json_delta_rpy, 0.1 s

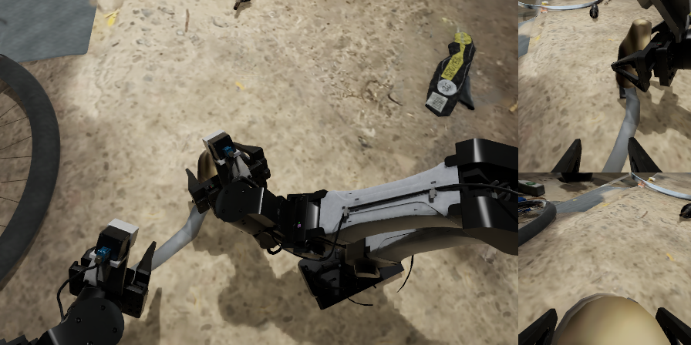R 246 -126 87, 89 14 -43, 19 -98 7, 93. L 146 38 118, 66 -60 -45, -67 -74 -1, 45. Camera 2 4 715, 29 -29 -91, -39 -90 16

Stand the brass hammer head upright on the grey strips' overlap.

{"right": {"position": {"x": -2.6, "y": -0.6, "z": 3.6}, "grip": 1.00}}
